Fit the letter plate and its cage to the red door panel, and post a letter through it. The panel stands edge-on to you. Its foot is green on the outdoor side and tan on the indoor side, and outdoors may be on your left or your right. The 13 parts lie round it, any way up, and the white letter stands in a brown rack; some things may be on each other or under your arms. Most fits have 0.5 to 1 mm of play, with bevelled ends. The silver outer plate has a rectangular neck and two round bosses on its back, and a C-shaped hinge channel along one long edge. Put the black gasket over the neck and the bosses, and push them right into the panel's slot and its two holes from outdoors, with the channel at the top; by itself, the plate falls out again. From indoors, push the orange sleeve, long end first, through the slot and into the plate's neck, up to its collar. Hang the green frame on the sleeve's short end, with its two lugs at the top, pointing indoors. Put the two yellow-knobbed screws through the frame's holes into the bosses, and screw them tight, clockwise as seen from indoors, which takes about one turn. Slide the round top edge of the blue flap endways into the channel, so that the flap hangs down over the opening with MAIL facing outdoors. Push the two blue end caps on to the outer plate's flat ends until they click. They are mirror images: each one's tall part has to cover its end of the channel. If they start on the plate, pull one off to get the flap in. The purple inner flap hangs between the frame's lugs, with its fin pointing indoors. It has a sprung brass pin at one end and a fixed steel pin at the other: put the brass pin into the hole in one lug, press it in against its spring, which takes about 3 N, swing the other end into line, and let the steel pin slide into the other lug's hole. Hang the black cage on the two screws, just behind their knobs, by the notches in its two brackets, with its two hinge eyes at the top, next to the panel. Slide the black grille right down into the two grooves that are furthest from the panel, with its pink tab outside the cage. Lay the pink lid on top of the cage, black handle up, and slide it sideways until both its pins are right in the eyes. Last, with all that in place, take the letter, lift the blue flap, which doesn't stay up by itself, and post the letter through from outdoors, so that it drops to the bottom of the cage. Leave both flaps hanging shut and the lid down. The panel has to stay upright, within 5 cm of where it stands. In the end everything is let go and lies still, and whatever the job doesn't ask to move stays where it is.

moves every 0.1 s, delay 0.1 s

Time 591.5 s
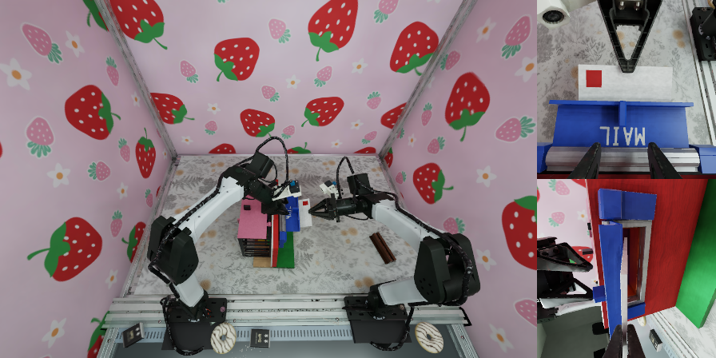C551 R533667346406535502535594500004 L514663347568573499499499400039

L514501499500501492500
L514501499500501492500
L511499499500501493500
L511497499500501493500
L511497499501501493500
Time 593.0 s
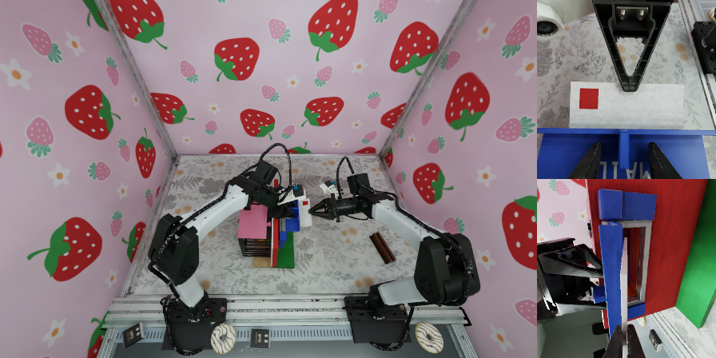C551 R534667346407535502535594500004 L521667348575566500499500400039

L503496498499501497500
L503496498499501497500
L503496498500501497500
L503496498500501497500
L502496498
L502496498
L502495498
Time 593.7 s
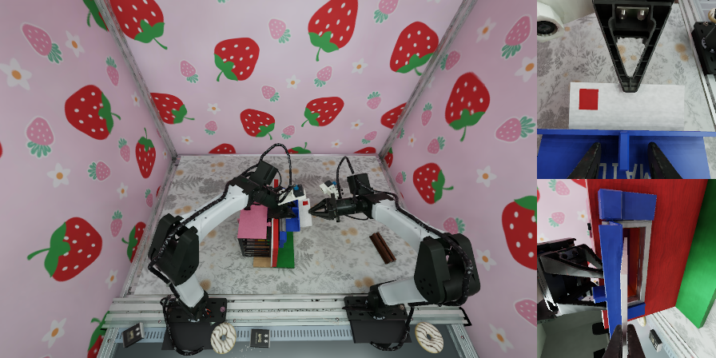C551 R534667346407535502535594500004 L521668348575566500500500400039

L502495498
L502495498
L502495498
L502495498
L502495498
L502495498
L502495498
L502495499
L501496499
L500497499
L500497499
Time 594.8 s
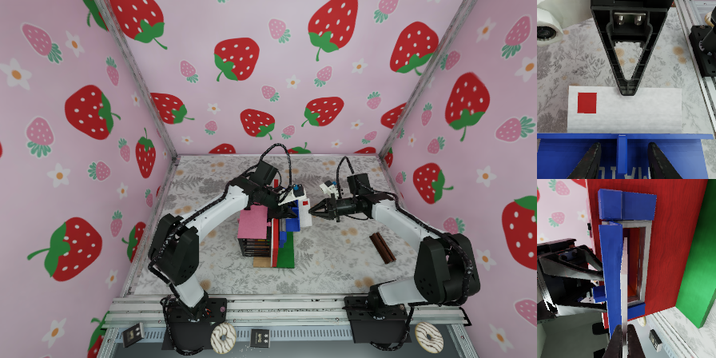C551 R534667346407535502535594500004 L521667347577564499499500400039

L500497500
L500497500
L500497500
L500497500500500500495
L500497500500500500495
L500497500500500500494
L500497500500500500494
L500497500500500500494
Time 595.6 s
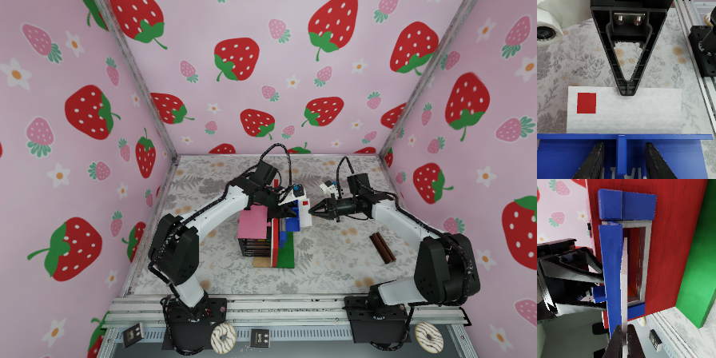C551 R534667346407535502535594500004 L521667347577564499499499400033

L500497500500500500494
L500497500500500500494
L500497500500500500494
L500497500500500500494
L500497500501500500494
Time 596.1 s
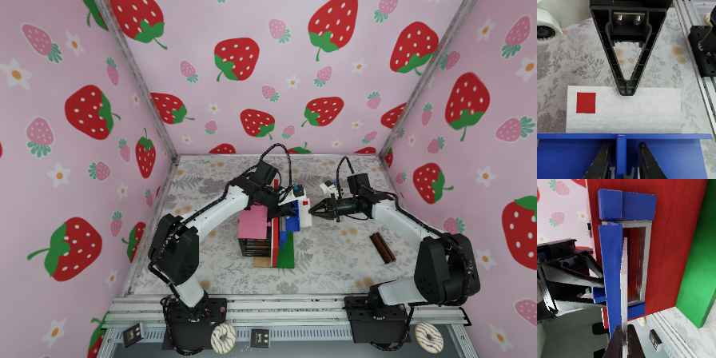C551 R534667346407535502535594500004 L521667347577564498499499400022

L500498500501500500494
L500499500501500500494
L500499500501500500494
L500499500501500500495
L500499500501500500495
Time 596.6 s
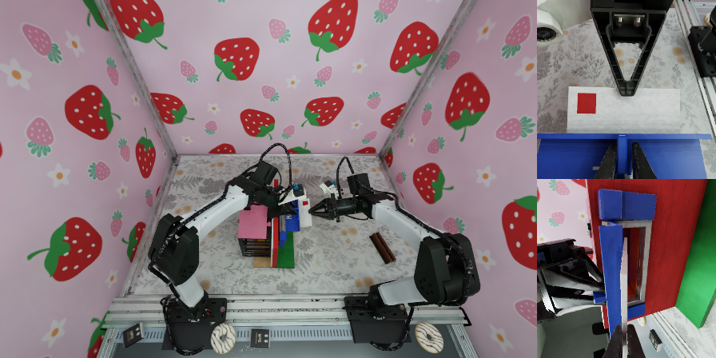C551 R534667346407535502535594500004 L521667347577564499499499400011

L500499500501500500495
L500499500501500500495
L500499500501500500495
L500499500501500500495
L500499500500500500507
hold
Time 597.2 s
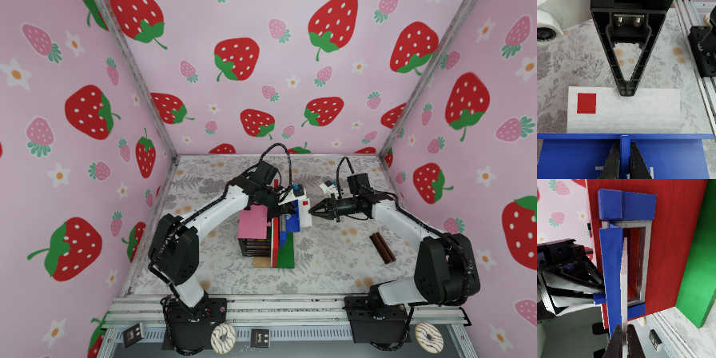C551 R534667346407535502535594500004 L521667347577564499499499400007

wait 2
R498502501
R496503502
R495505502
R494506502
R494506503
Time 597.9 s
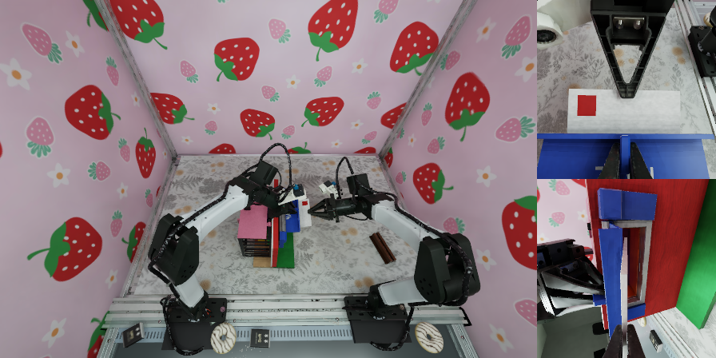C551 R533667346406535502535594500004 L521667347577564498499499400008

R494506504
R494506504
R494507504
R493507505
R494507505
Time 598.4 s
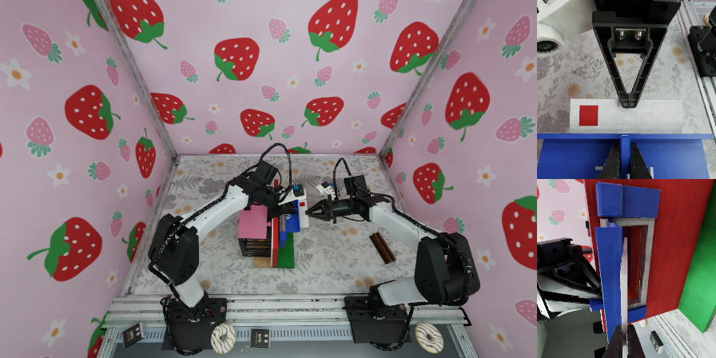C551 R531668346406534501534594500004 L521667347576564498499499400008

R494507505500501500497
R493507505
R493507506
R493507507501501501497
R492507508
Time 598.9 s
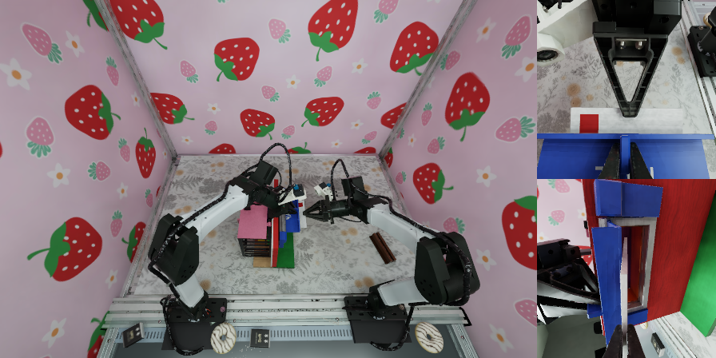C551 R528669346406534501534594500004 L521667347576564498499499400008

R491507507501501502497
R492507507
R492507507
R492508507501501502497
R493508506
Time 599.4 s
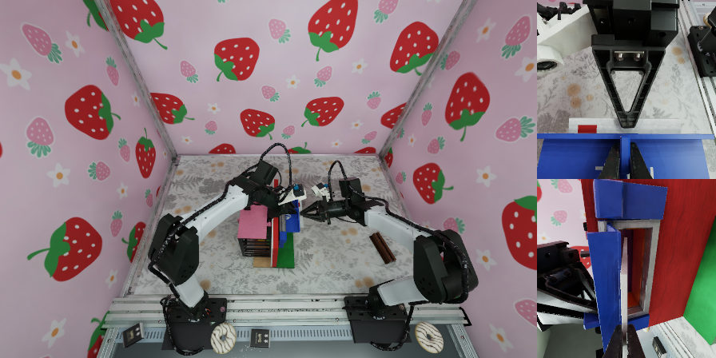C551 R526670346405531501531595500004 L521667347576564498499499400008

R492508506501501502497
R491506507501501503497
R491506506
R491505506502501503497
R491505506502501504497
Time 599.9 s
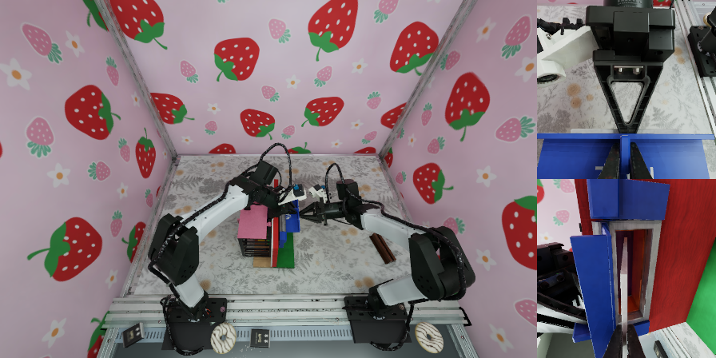C551 R524672346404529501529596500004 L521667347576564498499499400008

R492505506502501503497
R492505507501501503497
R492505507501501504497
R491506506501501505497
R490507505501501505497
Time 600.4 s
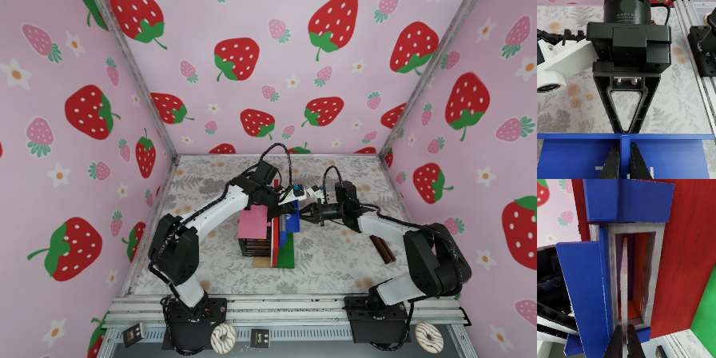C551 R521674346403524502524597500004 L521667347576564498499499400008

R490505505502501505497
R490503506503500506497
R491502506503501506497
R491503506503501506497
R491502504503501506497
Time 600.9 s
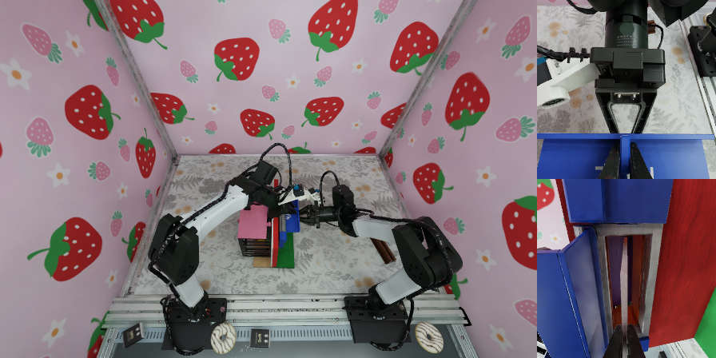C551 R519676346402520502520598500004 L521667347576564498499499400008

R491501505503501506497
R491501505503501506497
R492501506503501506497
R492501505503501506497
R492501505503501506497
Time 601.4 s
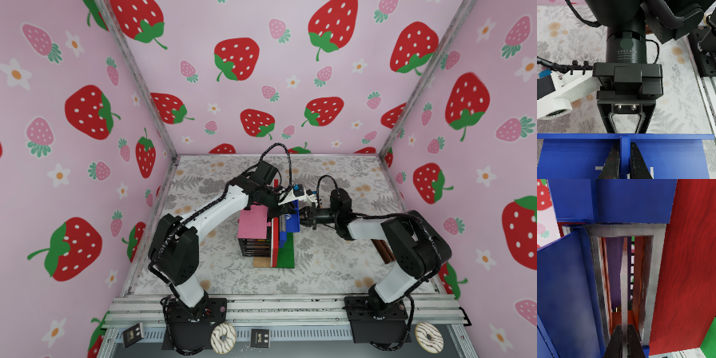C551 R516677346401514501514599500004 L521667347576564498499499400008

R492502504503501506497
R492502504503501507497
R493504504502502506497
R493504504501502505497
R494502504502502504497
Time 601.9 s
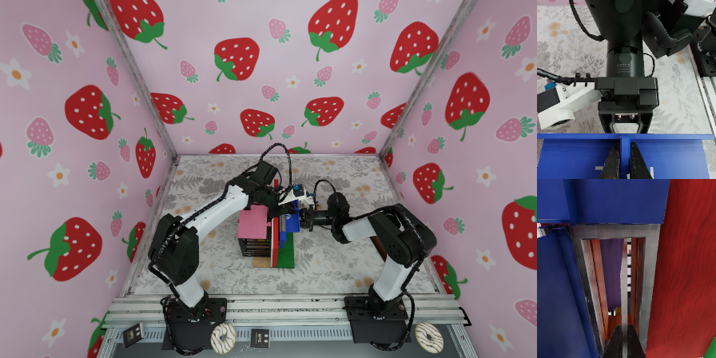C551 R514680346400508500508600499004 L521667347576564498499499400008

R496500505502502503497
R498500506502503502497
R498500506502503501497
R498501506502503501497
R498502506502503501497
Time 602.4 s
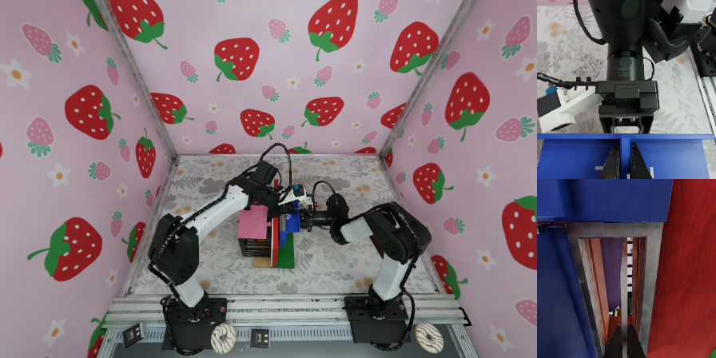C551 R513679346400506499506600499004 L521667347576564498499499400008

R498502506502503501497
R498502506502503500497
R499502506502503500497
R499502506502503500497
R498502505502503500497
R498502506502503500497
R499502506502503500497
R499502506502503500497
R499502506502503500497
R499502506502503500497
R499502506502503500497
R498502505502503500497
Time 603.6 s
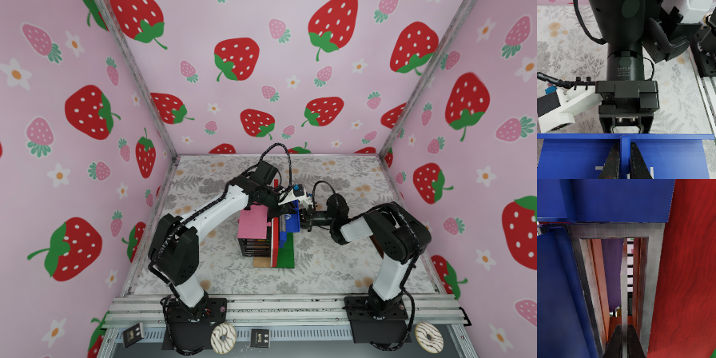C551 R513679346400506500506600499004 L521667347576564498499499400008

R499502504
R499501503
R499500502
R499500502
hold
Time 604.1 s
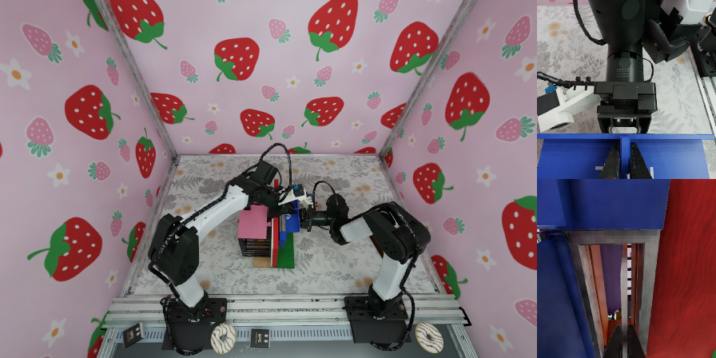C551 R513680347400506502506600499004 L521667347576564498499499400008

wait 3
R496500501
R493500501
R493499501
R492498501501500502497
R492496503
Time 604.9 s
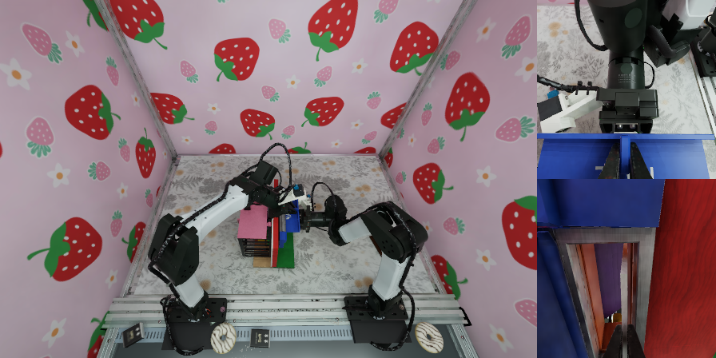C551 R511681346400506502506600500004 L521667347576564498499499400008

R492496503
R492496503
R491496503
R492496504
R491496504
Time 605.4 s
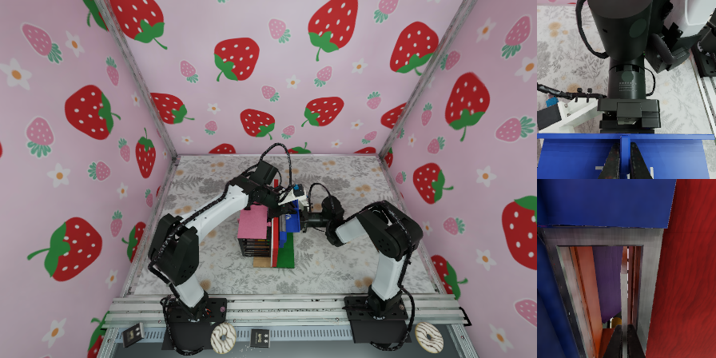C551 R508681346400505502505600501004 L521667347576564498499499400008

R491496504
R492496503499500502497
R494496503
R500500500500500500497
hold
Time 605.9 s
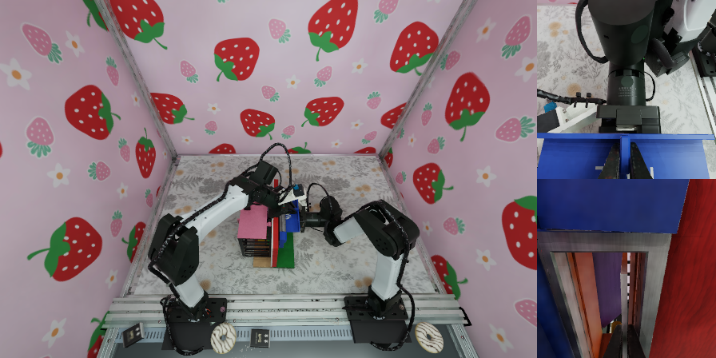C551 R507681346400504502504600502004 L521667347576565498499499400008

hold
hold
R500500500500500500514
R500500500500500500508
R500500500499500500505
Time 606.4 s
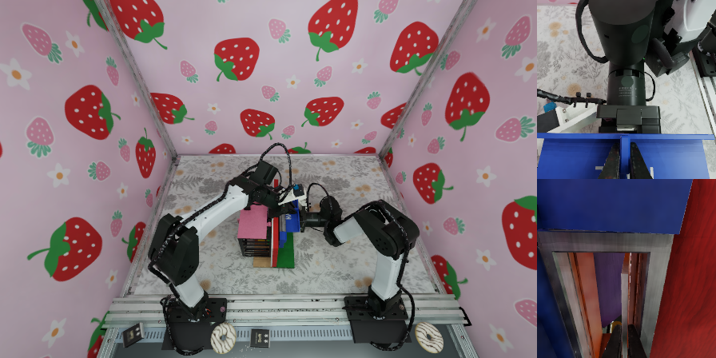C551 R507680346400504501504600503009 L521667347576565499499499400008

R500505500497500498500
R500504500497500499500
R500504500497500499500
R500503500
R504503500497500498500
R508502500497500498500
R512502500496500497500
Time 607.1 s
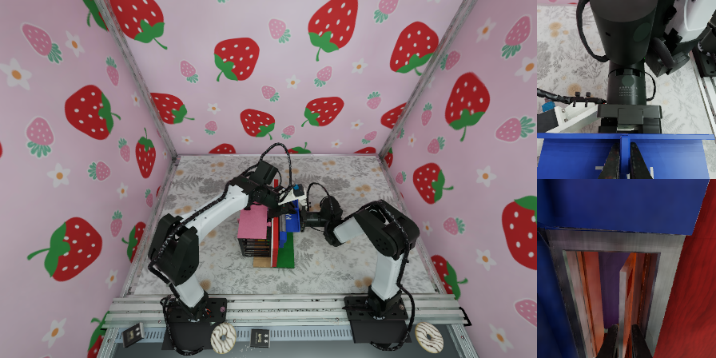C551 R507680346400503501503600504011 L521667347576564499499499400008

R513501499496500497500
R514501499496500497500
R513499498496499498500
R512498497497498498500
R512497496497498498500
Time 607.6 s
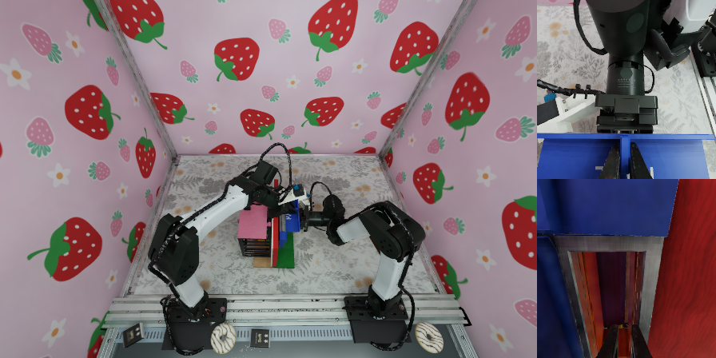C551 R510681347400506503506600502011 L521667347576564499499499400008

R509497495498498499500
R507498495
R505499495
R504499496
R504498496
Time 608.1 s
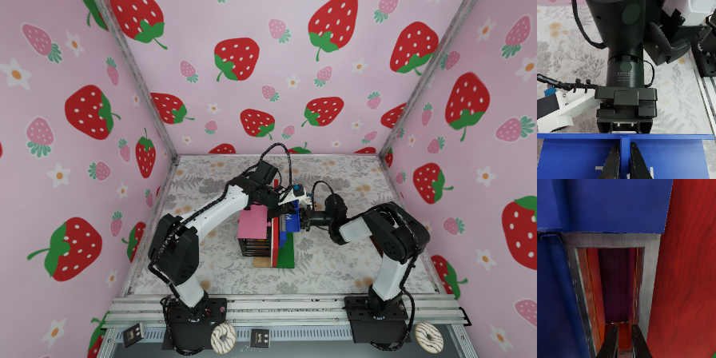C551 R512680347400507502507600501011 L521667347576564499499499400008

R504498496
R504499496
R504498497
R504498497
R504498497
R504498497
R504498497
R503498497
R502498497
R501498498
hold
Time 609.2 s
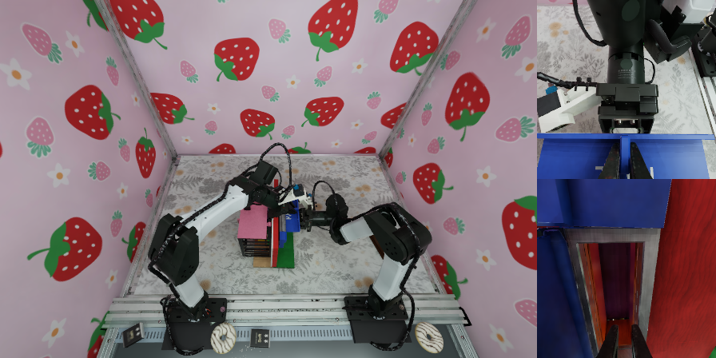C551 R512680346400507501507600500011 L521667347576564499499499400008

hold
hold
L500500500500500500528
L500500500500500500528
L498502499500500501517
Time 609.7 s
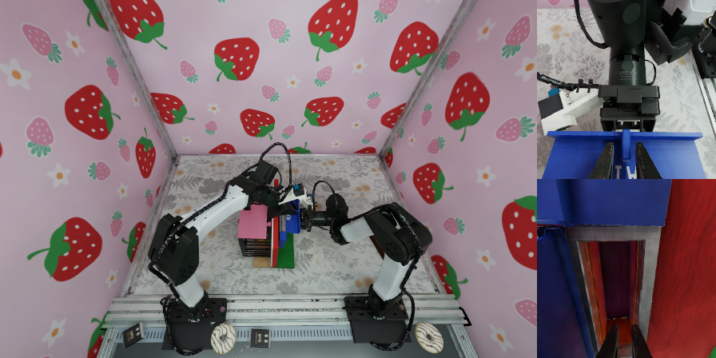C551 R513680346400507501507600500011 L522666348577563499499500400026

L497504497
L496504497
L496505497498500502500
L496505497498500503500
L496506497498500503500
L496506497498500503500
L496506497498500503500
R502504500 L489500497498500503500
R504508501 L482494497498500503500
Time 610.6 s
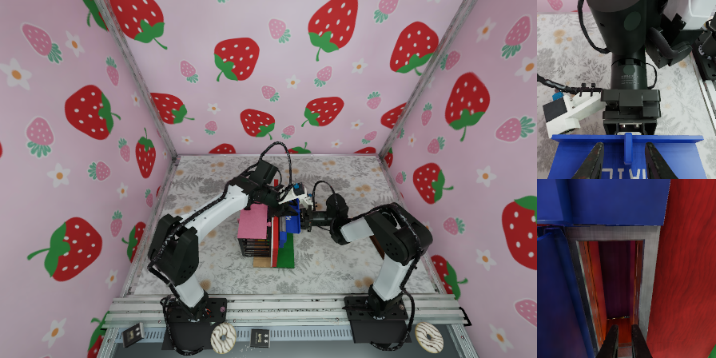C551 R513680346400507501507600500011 L522665348578562500498501400035

R505512501 L474488497498500503500
R504516501 L467484497498500503500
R502520501 L463485497497500504500
R501521500 L463487495495500505500
R501519501 L460488495492498506500
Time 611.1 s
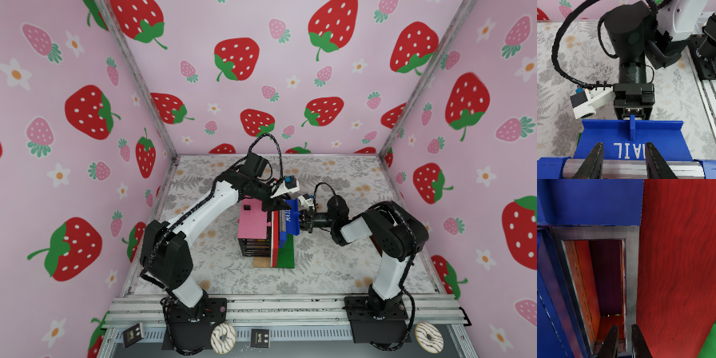C551 R514684346400508501508600499011 L514655350580561503500505400035

R502518500 L457489496490495507500
R502514500 L463494494489496507500
R506511500 L461497492487494507500
R510509500 L458499491485492507500
R513510500 L452499492483489508500
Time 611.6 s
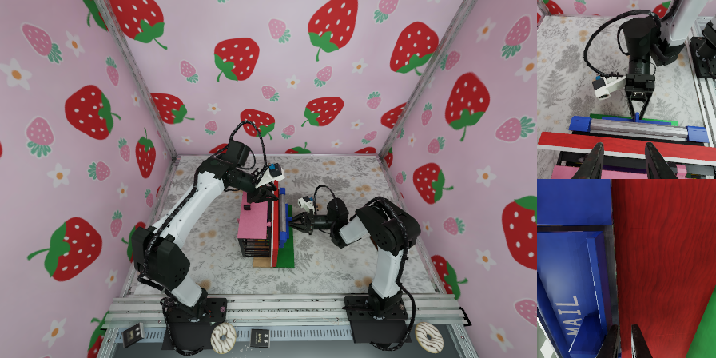C551 R515687346400507501507600499011 L502648352578562506508500400035

R510510499 L463500491486492506500
R511510498 L463503487485492506500
R514509498 L460508484483490505500
R517508499501500499500 L455508485483488505500
R512502507501503500500 L453511483482487504500
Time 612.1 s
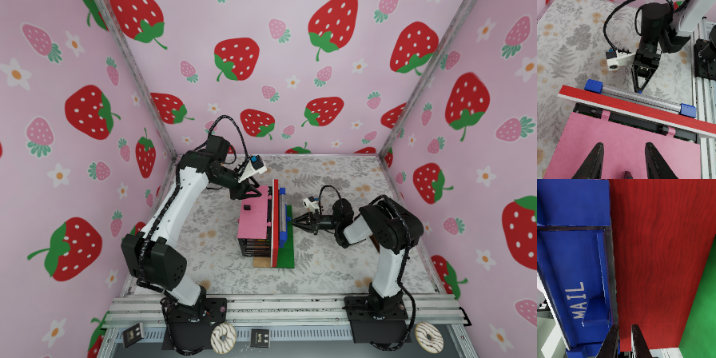C551 R521688347400507502507600499011 L487644354574566511523491403035

R506496513500506501500 L454515480481487503500
R502492515500507501500 L460519479480488503500
R501488521500509502540 L462529476479488502500
R500484527501512503540 L464535474478488501500
R500483529501512503540 L465536474478488500500
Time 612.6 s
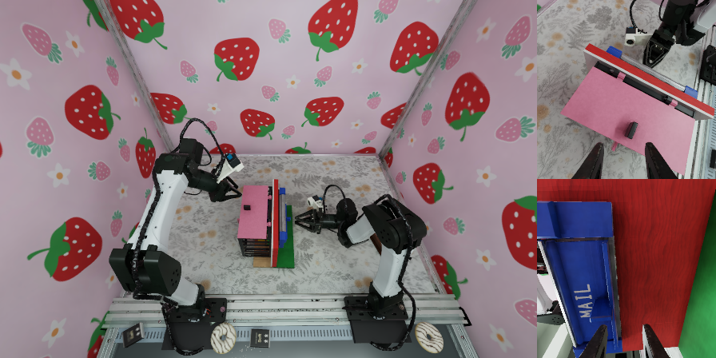C551 R524687350400506507506600496040 L471646352571568518541481411035

R500482530502513503540 L468537474479489499500
R500481529502513503532 L472540473480489498500
R500481530502513503513 L473544471480489498500
R500485524502510503500 L482533476484493498500
R498487523502509502500 L485533477487493498500
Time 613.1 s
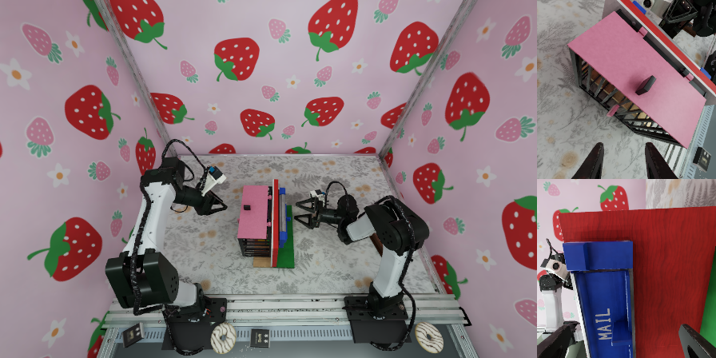C551 R524682357402504519503600495091 L458657346568570520556466424035

R495487523502508502500 L486537476487493497500
R493486525502507502500 L482545471485491496500
R493488521501506501500 L487536476487493497500
R492492518500505501500 L491535476488494497500
R491496514499504500500 L495533476489496496500
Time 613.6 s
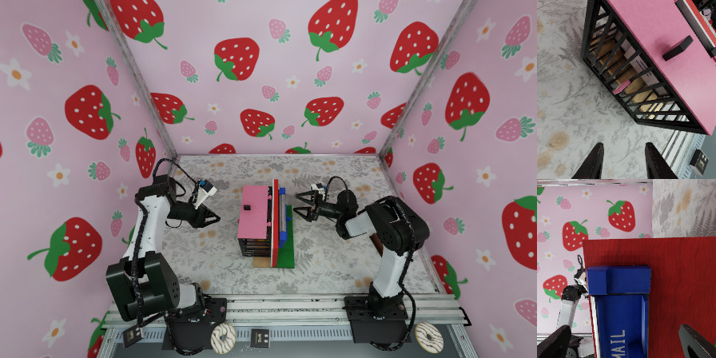C551 R523678364403502525501600497091 L452668341567571522564460435035

R490495513499503500500 L494534474488495496500
R491496513 L496531475488495496500
R492497512 L498526477489497496500
R494498510 L500520479490498496500
R495499509 L501518480490499496500
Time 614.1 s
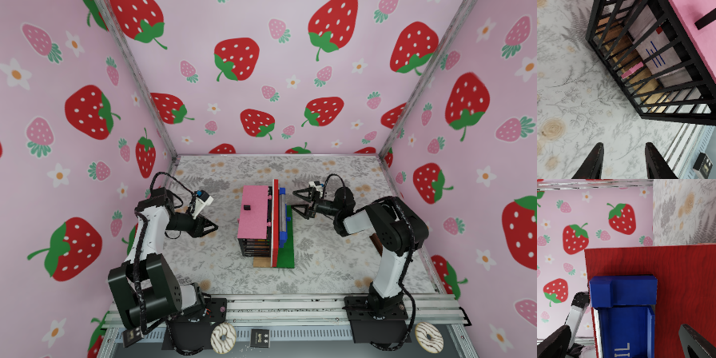C551 R520677366403502526501600496091 L448678337567570524568456441035

R496500507 L502517480490499496500
R496499507 L503517478490499496500
R496499507 L504517478490499496500
R496499507 L504517478490499496500
R496499507 L504517478489499495500
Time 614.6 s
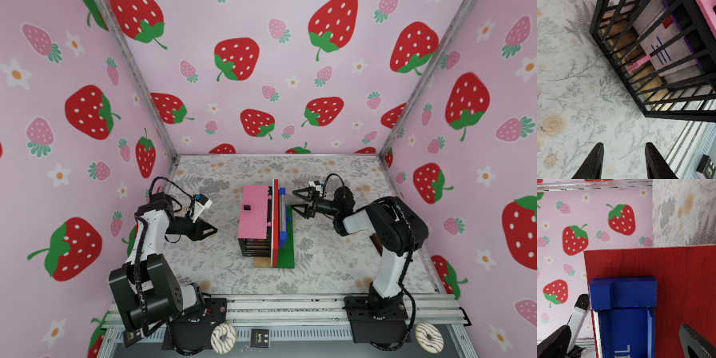C551 R520677366403502526501600496091 L448680335566570526569456443035

R496499507 L503515479489499495500
R496499507 L504513480490499495500
R496499507 L505511481490500496500
R496499507 L506510481490501496500
R497500506 L506509481490501496500
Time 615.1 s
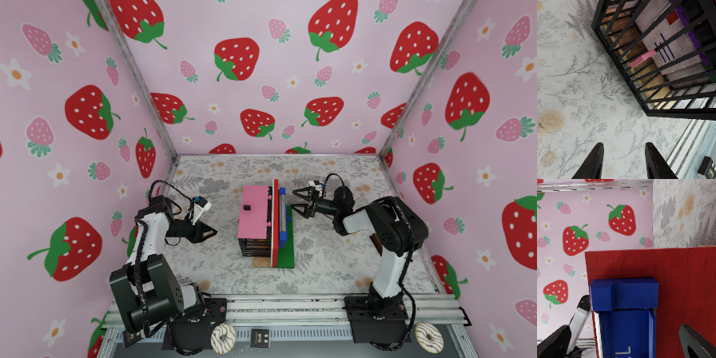C551 R520676367404502526501600496091 L447682335566570527570455444035

R499503503 L506509481490501496500
R500504502 L506509481490501496500
R500505501 L506509481490501496500
R499505500 L506509481490501496500
R499504500 L505508482490501496500
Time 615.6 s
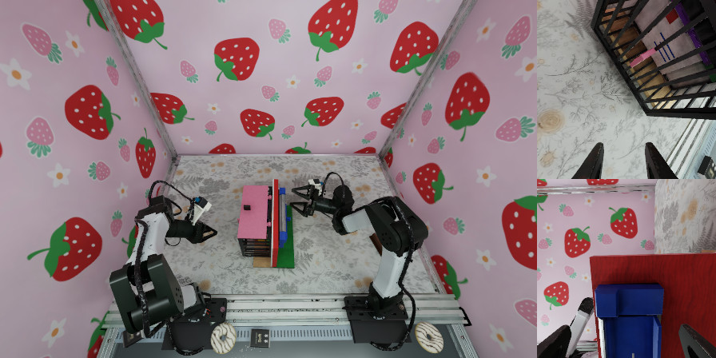C551 R520675368404501528501600497091 L447683334566570526570455444035

R499504500 L504506486491500496500
R500504500 L503504490493500497500
R500504500 L503503492494500498500
R500504500 L503503493495500498500
R500504500 L503503493495500498500
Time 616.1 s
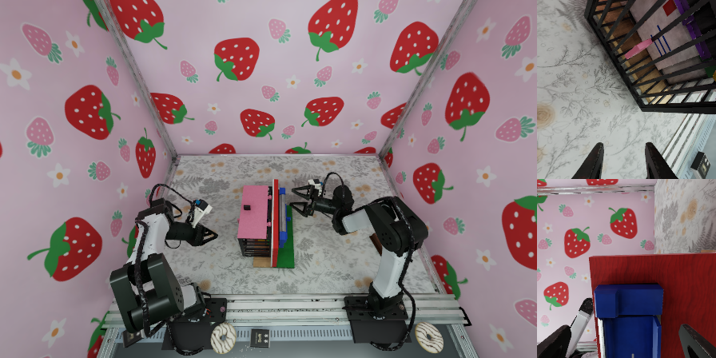C551 R519676368404502528501600497091 L448684332568570523569452446035

R500504500 L503503493495500498500
R500504500 L502503494495500498500
R500503500 L502503494495500498500
L502503494495500498500
L502503494495500498500
L502503494495500498500
L502502494496500498500
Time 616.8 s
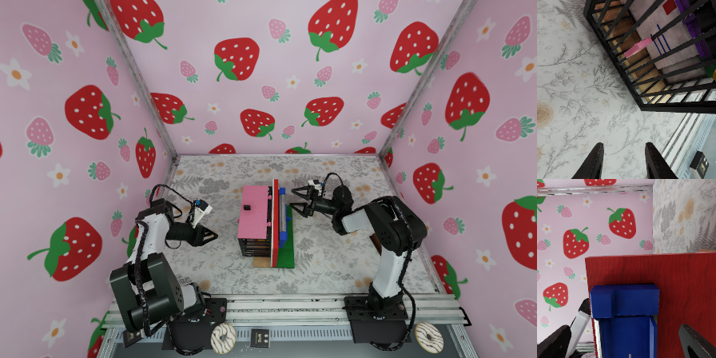C551 R519677368404502528501600496091 L448684331568570522568450446035

L502501496
L501501497
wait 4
R495500501
R490500502
R485500503
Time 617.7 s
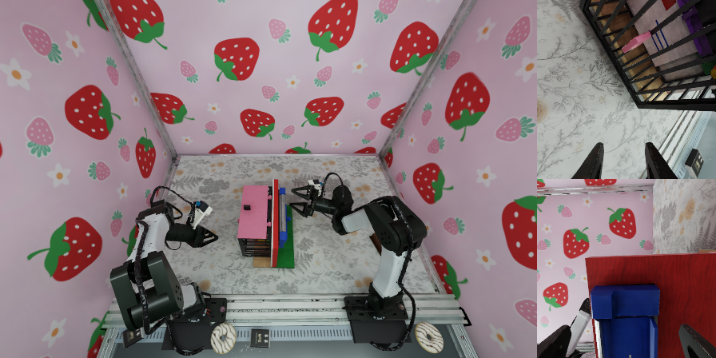C551 R519676368404502528501600496091 L448685330569570520568448448035

R484501504500499501500
R490502503
R492502504
R492500502
R490497503
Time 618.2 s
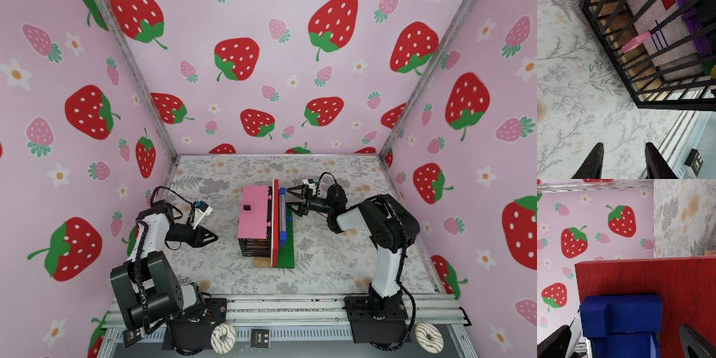C551 R514677369404502526501600496091 L448685330569570520568448448035

R492498502
R494499502
R494500502
R492500502
R492501502
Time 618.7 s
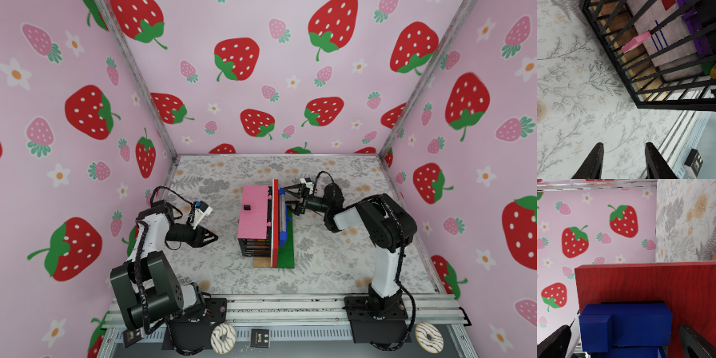C551 R511676370404501526500600497091 L448685330569570520568448448035

R495502502
R498502502
R499502501
hold
hold
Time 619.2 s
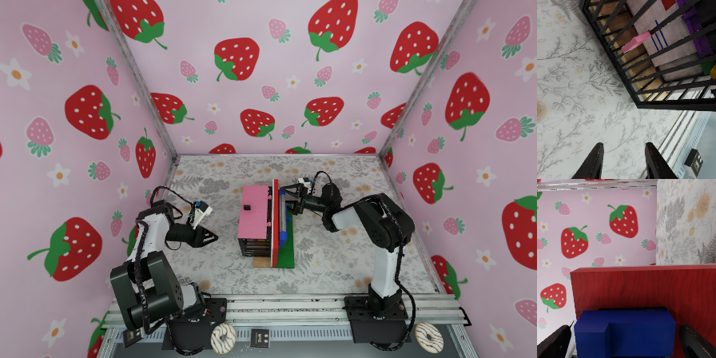C551 R510676370404501526500600497091 L448685330569570520568448448035

R499501500499500500495
R499501500499500500495
R499501500499500500495
R499500500500500500495
R499500500500500500495
R500500500500500500495
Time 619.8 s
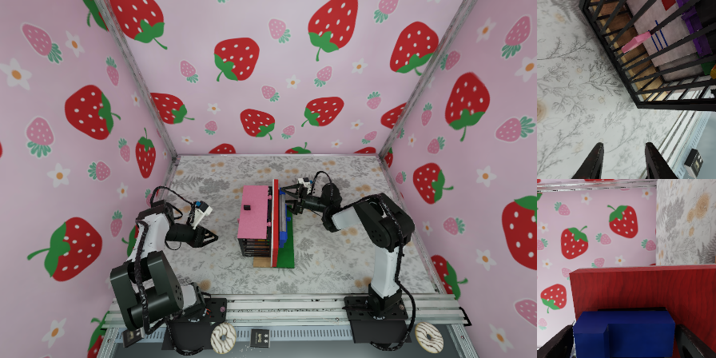C551 R509677371404501526500600496083 L448685330569570520568448448035

R500500500500500500495
R500500500500500500495
R500501500500500500495
R500500500500500500495
R500500500500500500495
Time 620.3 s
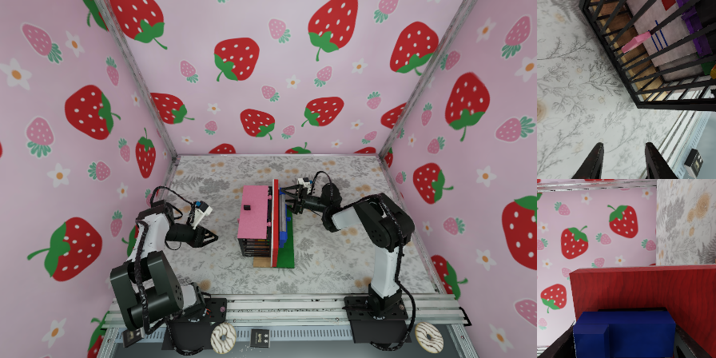C551 R509677371404501526500600496074 L449685330569570520568448448035

R500500500500500500495
R500500500500500500495
R500500500500500500495
R500500500500500500508
R498501495501498499500
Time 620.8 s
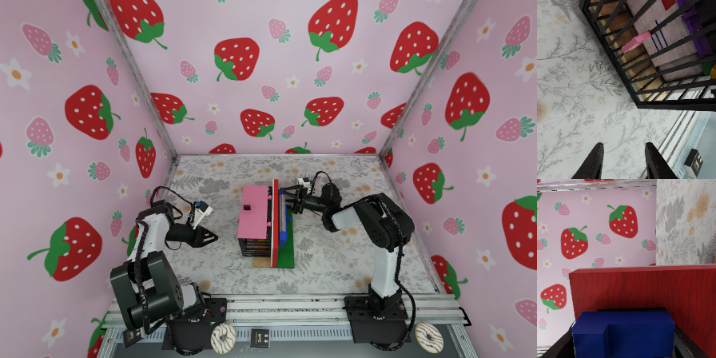C551 R509677371404501526500600496072 L449685330569570520568448448035

R496502490503496499500
R494502485503494499500
R492503481502492498500
R491504477502489498500
R490505472501487499500
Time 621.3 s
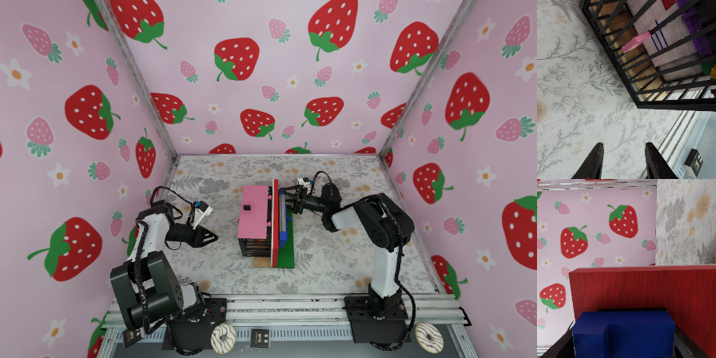C551 R509677370404501526500600497072 L449685330569570520568448448035

R488505467500485499500
R487506462500482498500
R486506460500481498500
R486506457500480498500
R486506457500480498500
R486507457500480498500
R488505466500485499500
R491504473500488499500
R491504475501489499500
R493503479501491499500
R494503483501493499500
R495502486501495499500
R496502487501496499500
R497502490501497499500
R498501493501498499500
R499501496502500499500
R500501498
R500501498
R500501497
R499501497
R499501497
R500501497
R499501497
R499501497
R499501497
R499501496
R499501496
R499501497
R500501497
R500501497
R499501497
R500501497
R500501497
R500501497
R500501497
R500501497
R500501497
R502500498501501500519
R504498499501501500519
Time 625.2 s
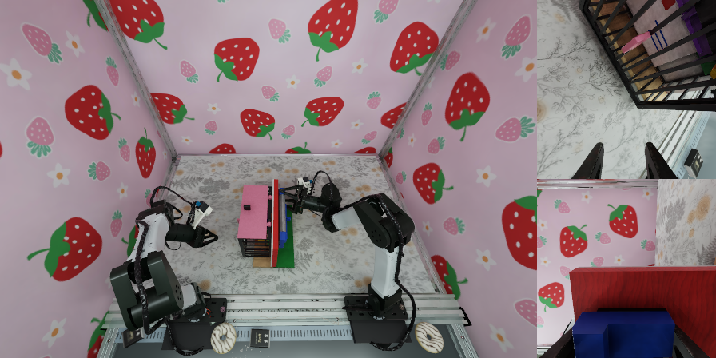C551 R509677370404501526501600499076 L449685330569570520568448448035

R504498499501501500511
R504498499
R503497499
R503497499
R508498497
R513498496
R519497494
